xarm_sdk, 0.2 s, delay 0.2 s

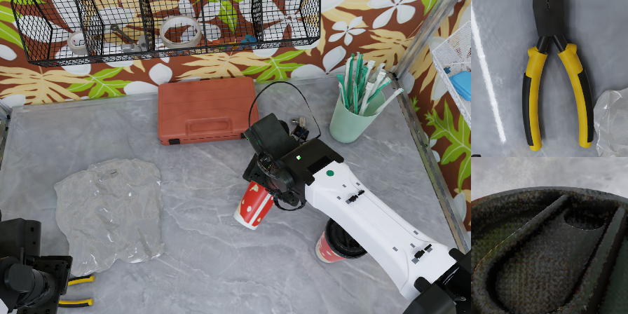R 410 -118 120, 31 4 -95, -55 -81 -22, 76. L 240 338 72, 2 8 -100, 99 -12 1, 78. Camera 148 -7 799, 43 -6 -90, -13 -99 0
right.set_servo_cartesian([410.1, -118.0, 120.1, -167.2, -13.5, -37.0])
right.set_gripper_position(705)
left.set_servo_cartesian([240.2, 337.6, 72.4, 179.5, -4.7, 83.1])
left.set_gripper_position(726)

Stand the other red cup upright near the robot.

right.set_servo_cartesian([388.0, -115.1, 131.6, -164.2, -36.6, -34.2])
right.set_gripper_position(689)
left.set_servo_cartesian([240.2, 337.5, 72.4, 179.5, -4.8, 83.2])
left.set_gripper_position(649)
